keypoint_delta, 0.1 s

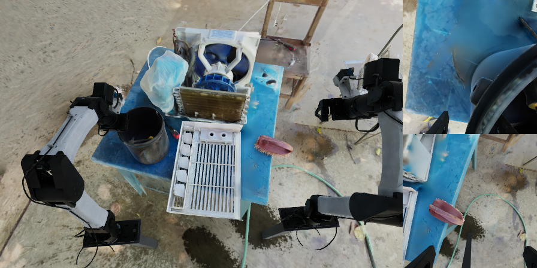R 414 575 415, -3 88 48, 100 0 6, 95. L -346 736 471, 1 96 29, 100 0 -6, 50. Camera 882, -2 86 51, 100 3 0

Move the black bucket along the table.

R500500500 L501503502456500502541500498
